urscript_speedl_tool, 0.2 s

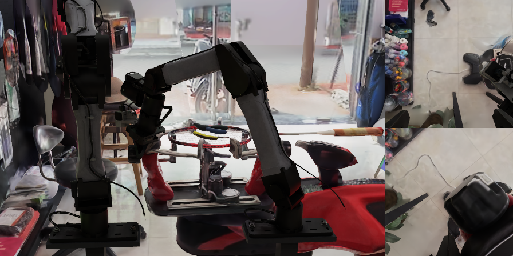R -148 459 1241, -26 95 19, 59 0 81, 0. L -286 251 1227, -4 87 49, 100 1 6, 92. Camera 1501, 0 29 96, 100 -1 0

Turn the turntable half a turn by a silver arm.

speedl(in_tool([0.051, -0.034, -0.141, -0.03, 0.07, 0.01]), a=5) # right
rq_move(255) # right
speedl(in_tool([0.000, 0.000, 0.000, 0.00, 0.00, 0.00]), a=5) # left
rq_move(0) # left
